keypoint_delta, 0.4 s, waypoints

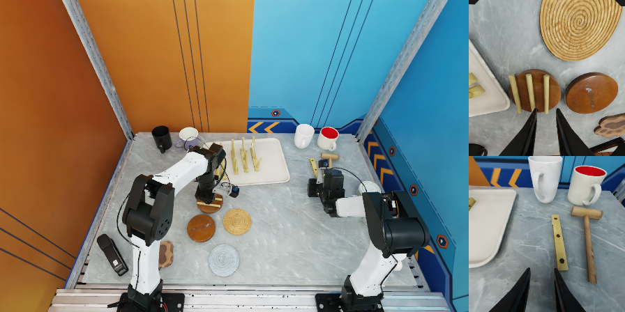R 336 832 571, -2 57 82, 100 0 2, 33. L -95 807 473, -1 100 -1, -16 -1 -99, 29. Camera 874, 0 76 65, 100 0 0

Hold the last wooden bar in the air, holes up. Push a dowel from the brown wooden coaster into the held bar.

R541501494485491502494491508 L500500500501500505499499496
